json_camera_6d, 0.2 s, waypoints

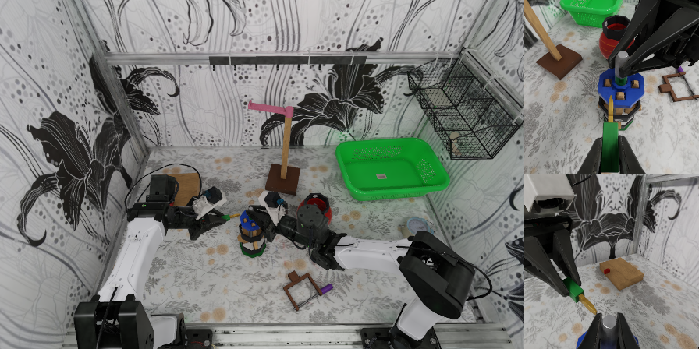R -28 104 812, -87 -32 38, 49 -68 55, 16. L -117 124 810, 75 13 65, 35 75 -56, 13. Camera 919, 0 -63 -78
{"right": {"position": [-0.028, 0.104, 0.812], "rotation": [-0.075, -0.662, -0.746, 0.491, -0.676, 0.550], "gripper": 0.016}, "left": {"position": [-0.117, 0.124, 0.810], "rotation": [0.557, -0.644, -0.524, 0.349, 0.755, -0.555], "gripper": 0.013}}

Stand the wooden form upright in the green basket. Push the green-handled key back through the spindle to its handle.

{"right": {"position": [-0.028, 0.104, 0.812], "rotation": [-0.075, -0.662, -0.746, 0.491, -0.676, 0.550], "gripper": 0.000}, "left": {"position": [-0.108, 0.132, 0.811], "rotation": [0.536, -0.669, -0.515, 0.344, 0.730, -0.591], "gripper": 0.000}}
